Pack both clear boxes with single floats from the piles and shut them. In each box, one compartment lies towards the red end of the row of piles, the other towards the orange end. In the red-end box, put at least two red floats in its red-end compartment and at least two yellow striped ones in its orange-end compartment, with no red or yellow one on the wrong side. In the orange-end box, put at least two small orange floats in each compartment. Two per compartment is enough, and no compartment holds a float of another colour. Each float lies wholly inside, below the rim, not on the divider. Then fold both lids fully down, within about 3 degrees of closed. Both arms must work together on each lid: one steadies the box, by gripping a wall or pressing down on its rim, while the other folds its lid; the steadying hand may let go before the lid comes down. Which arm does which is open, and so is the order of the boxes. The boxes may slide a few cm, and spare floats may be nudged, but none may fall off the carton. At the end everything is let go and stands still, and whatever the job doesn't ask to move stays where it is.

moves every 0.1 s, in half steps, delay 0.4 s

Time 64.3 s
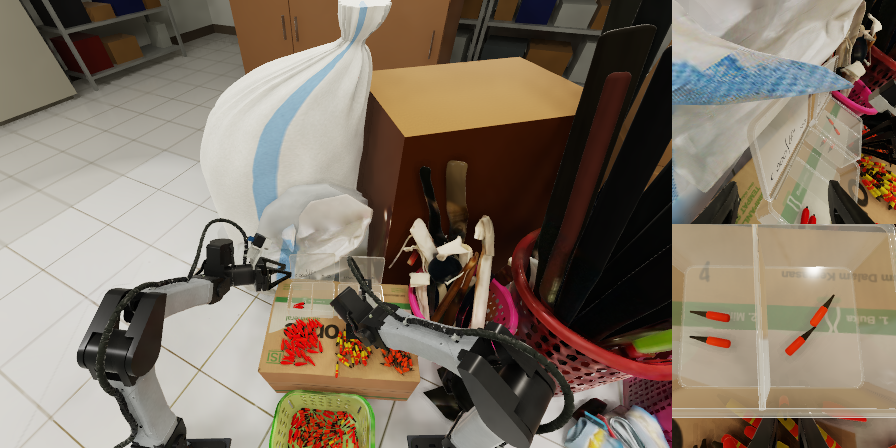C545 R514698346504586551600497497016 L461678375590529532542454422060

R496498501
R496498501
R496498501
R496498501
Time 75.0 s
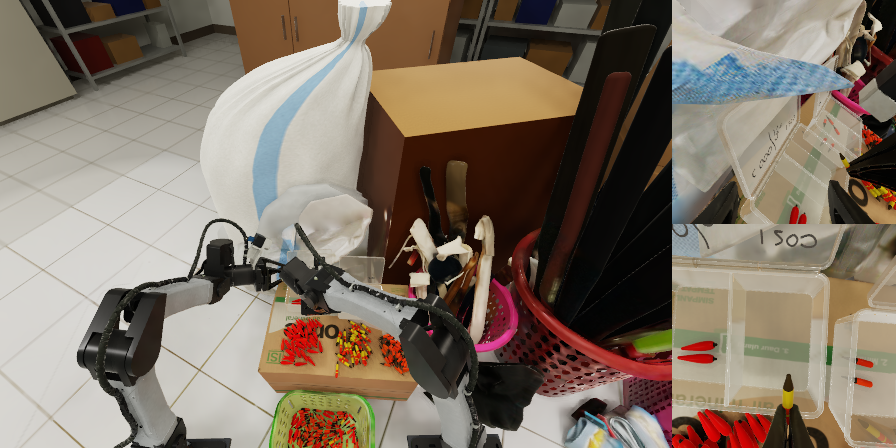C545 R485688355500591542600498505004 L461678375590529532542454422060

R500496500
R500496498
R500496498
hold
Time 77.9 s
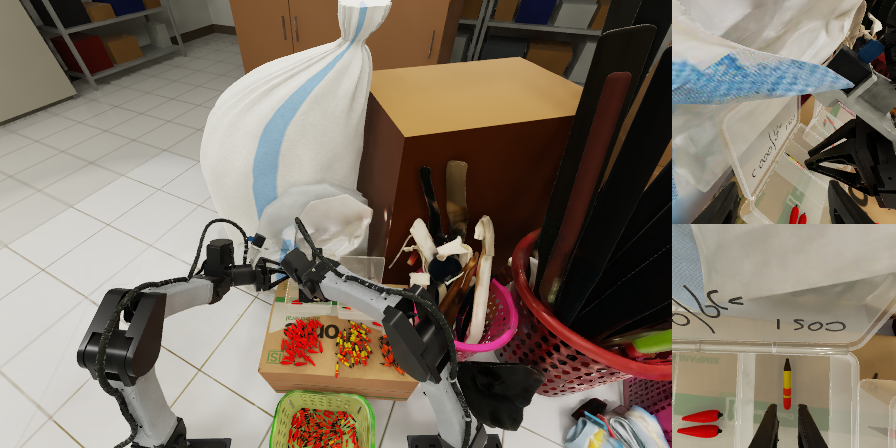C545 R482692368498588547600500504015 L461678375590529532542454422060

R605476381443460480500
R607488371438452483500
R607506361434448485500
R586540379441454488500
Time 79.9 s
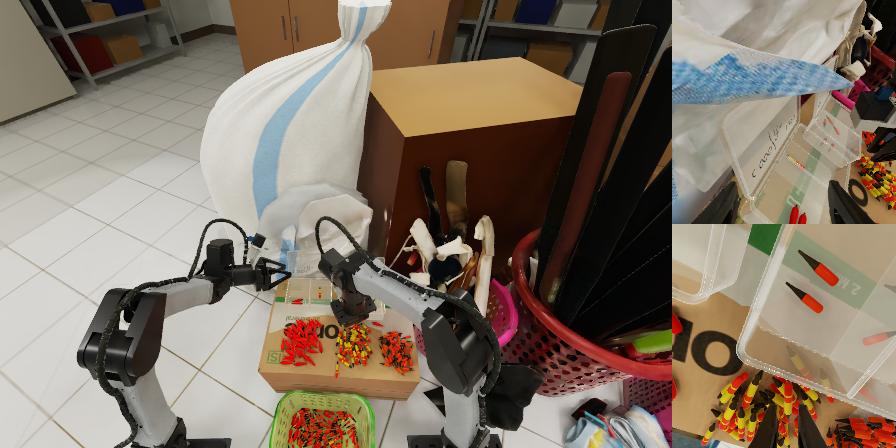C545 R506691341501600500591499542015 L461678375590529532542454422060

hold
hold
hold
R500506500
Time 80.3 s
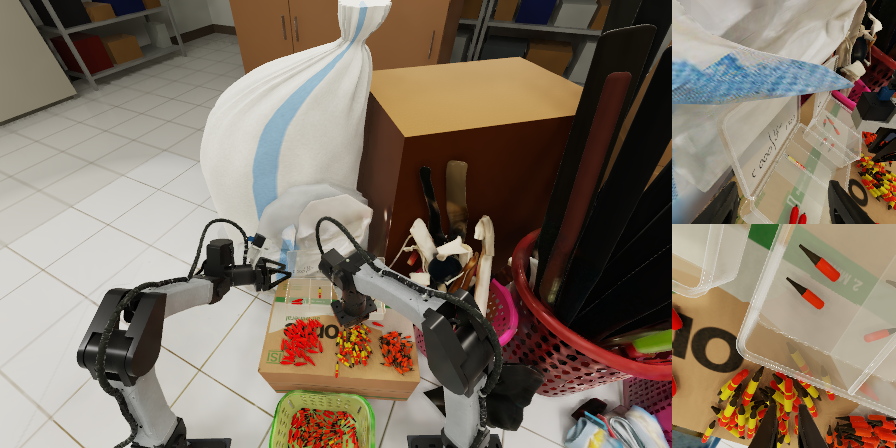C545 R506691340501600499591499542015 L461678375590529532542454422060

R500510500
R500520500
R499526504
R495526507
R494522509
R492516512
R492510512
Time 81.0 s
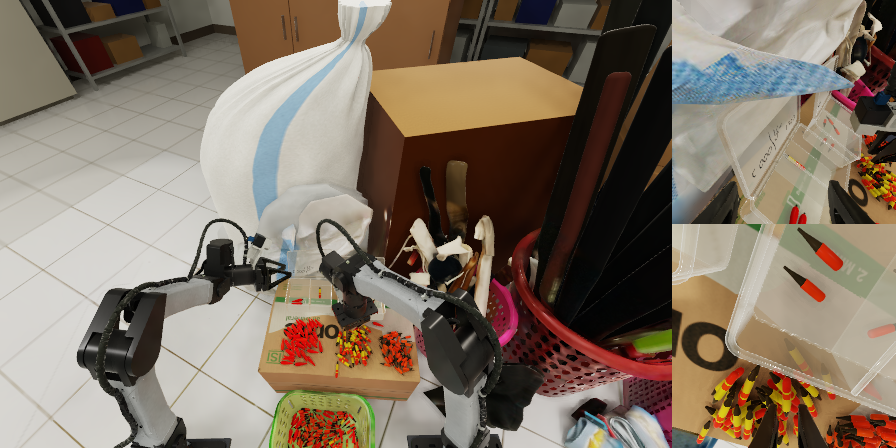C545 R507693339503600497591499542015 L461678375590529532542454422060

R492506512
R494506509
R496506509
R495506507
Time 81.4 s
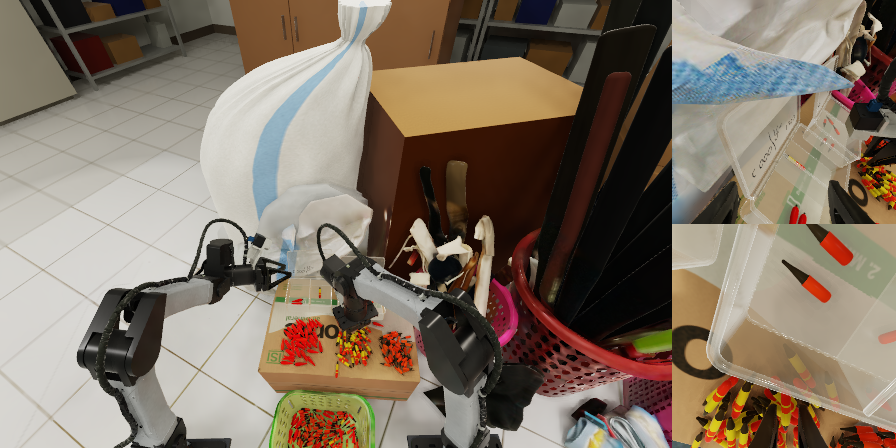C545 R507696339502600498591499542015 L461678375590529532542454422060

R495506507
R497506505
R498506502
R500506500
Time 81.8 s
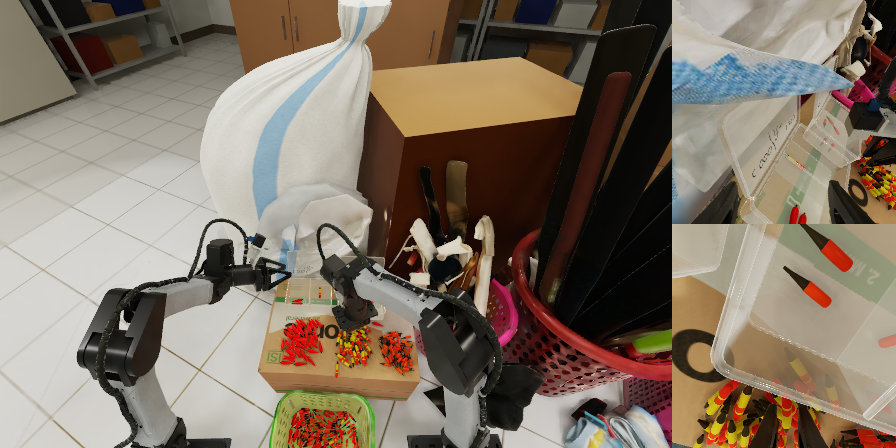C545 R507696339502600498591499542015 L461678375590529532542454422060

R500506500
R500506500
R500506500
R500504500
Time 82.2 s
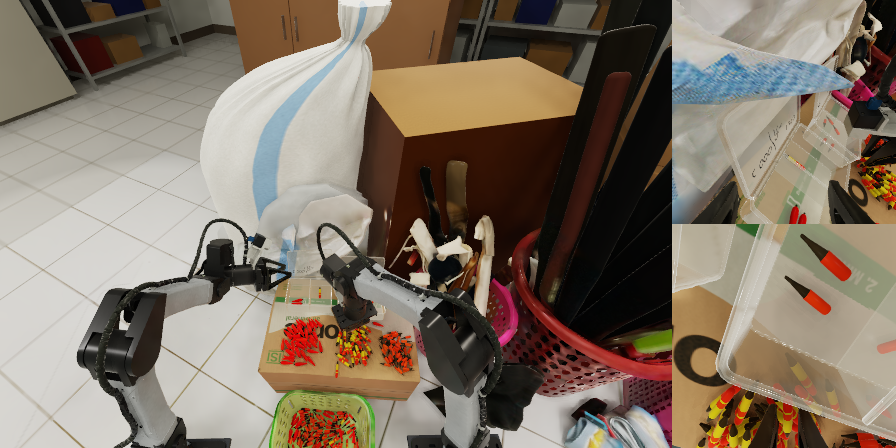C545 R506696340501600499591500542015 L461678375590529532542454422060

hold
hold
hold
hold
R500498500500500500484
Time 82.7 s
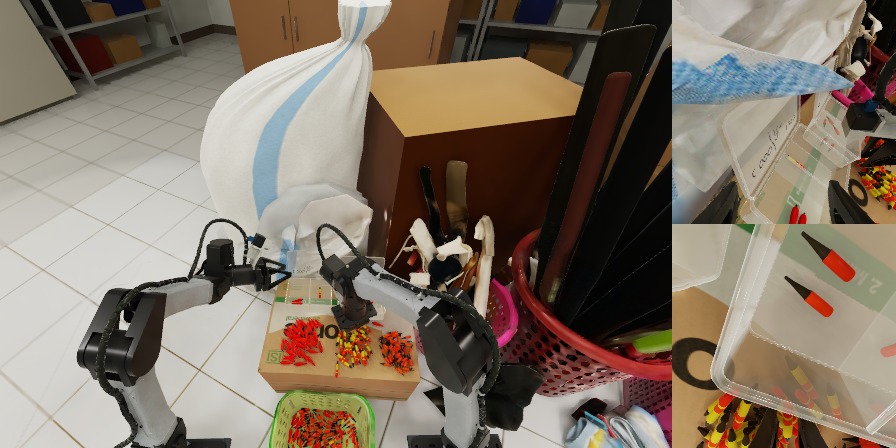C545 R506697340501600499591499542015 L461678375590529532542454422060

R500498500500500500484
hold
hold
hold
hold
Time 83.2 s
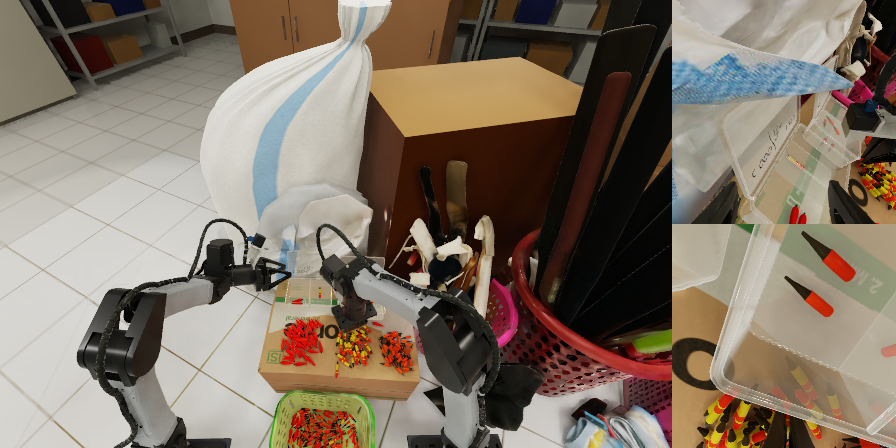C545 R506697340501600499591499542004 L461678375590529532542454422060

hold
R500476500
R500454500
R494418503504504501496
R491394506506506501496
R464400527529526505496
R439418546552544507496
R416456566563556511496
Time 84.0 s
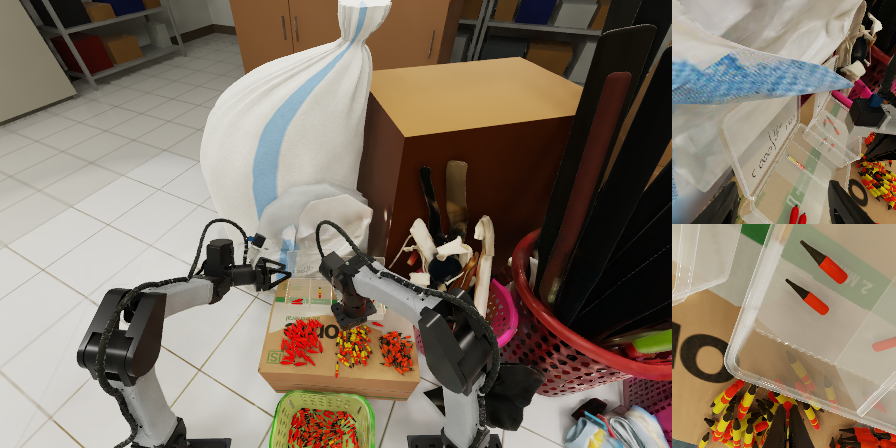C545 R506693341501600499591499542004 L461678375590529532542454422060

R398472590572562517496
R412490599565554521496
R433510591550544519496
R461516568533530512496
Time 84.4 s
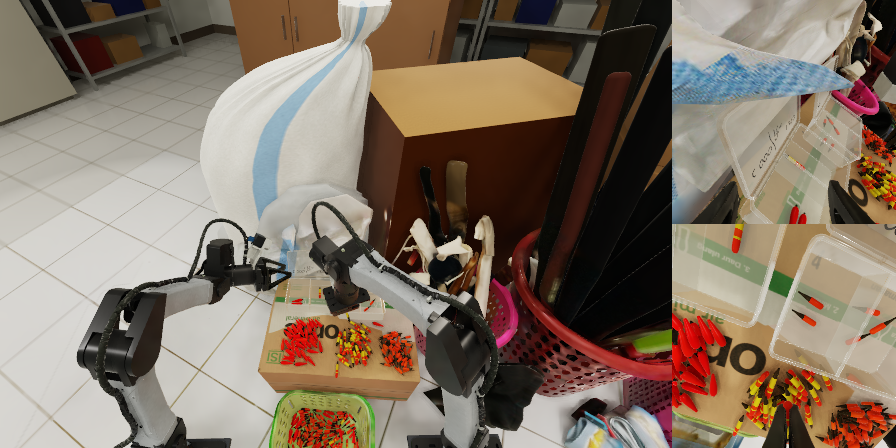C545 R499680345499599512595497532004 L461678375590529532542454422060

R474512549524520510496
R484504533518512507496
R488498523513508506496
R493498516511506502496
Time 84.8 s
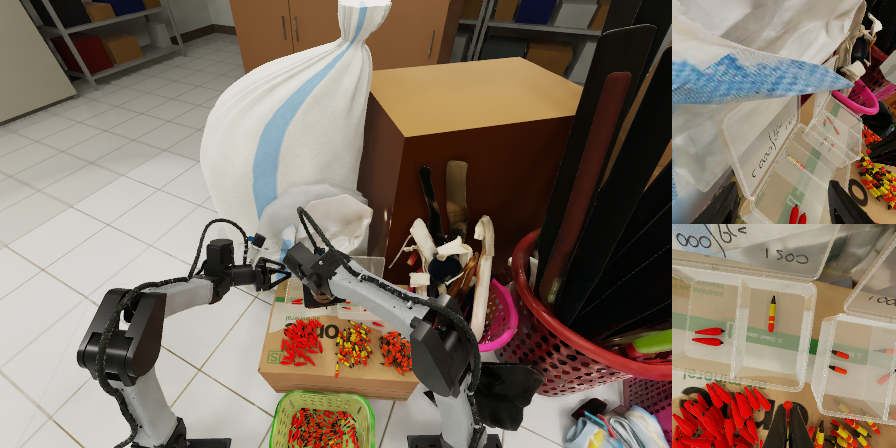C545 R486681355498593537599497512004 L461678375590529532542454422060

R496500513508506501496
R496500511508506501496
R496500511508506501496
R496498509508504501496
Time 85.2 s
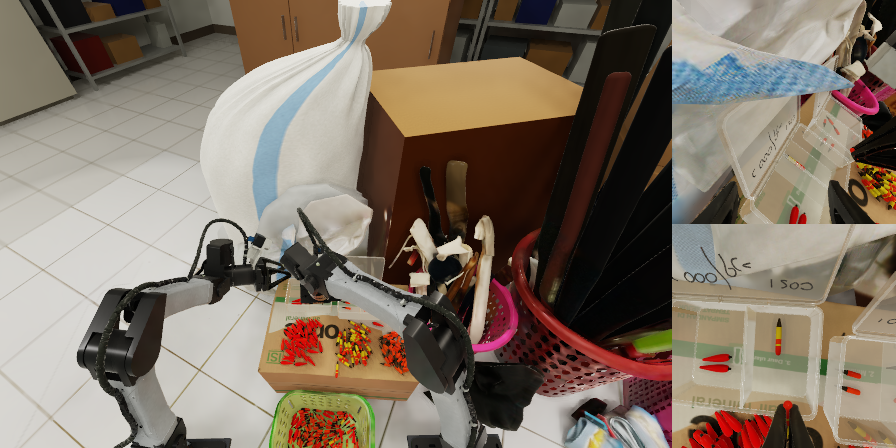C545 R484682359497591541600500507004 L461678375590529532542454422060

R497500505
hold
R500504498
R501504496
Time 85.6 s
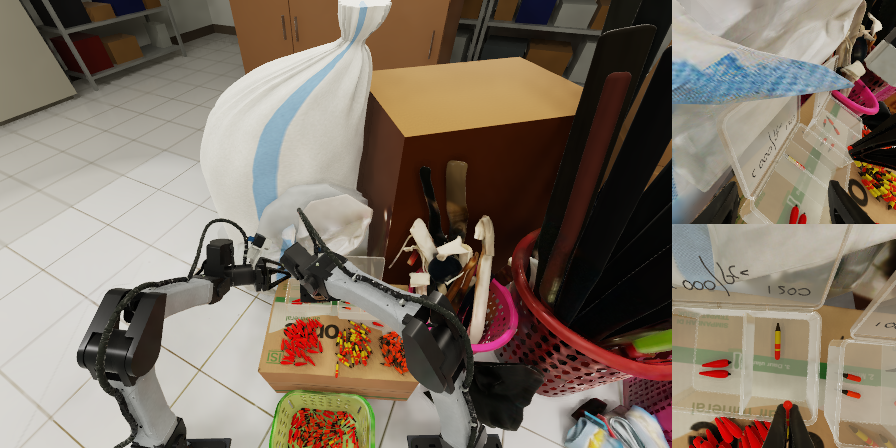C545 R484682360498590543600500505004 L461678375590529532542454422060

R502504498
R502504498
R502502498
hold
